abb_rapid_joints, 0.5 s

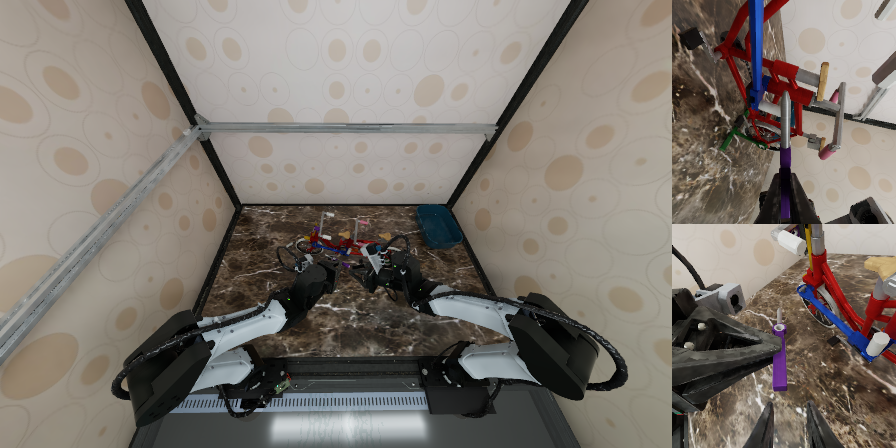R joints 38 82 32 27 -24 12, 273 -8 157, 41 84 -35, 77 -53 -36, 25. L joints -48 75 29 26 -13 -99, 293 44 171, 79 -52 -34, 32 -13 94, 7. Camera -55 63 793, 65 -1 -76, -1 -100 1
T_ROB_R: MoveAbsJ [37.9,82.3,32.3,26.9,-24.2,12.0], vmax, fine, tool0;
T_ROB_R: g_MoveTo 24.9;
T_ROB_L: MoveAbsJ [-47.7,75.3,29.2,25.9,-13.2,-98.6], vmax, fine, tool0;
T_ROB_L: g_MoveTo 7.4;

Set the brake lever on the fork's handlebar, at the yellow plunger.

T_ROB_R: MoveAbsJ [39.3,85.4,35.0,31.2,-23.1,13.0], vmax, fine, tool0;
T_ROB_R: g_MoveTo 24.5;
T_ROB_L: MoveAbsJ [-47.6,75.3,29.2,25.5,-12.9,-98.8], vmax, fine, tool0;
T_ROB_L: g_MoveTo 0.0;
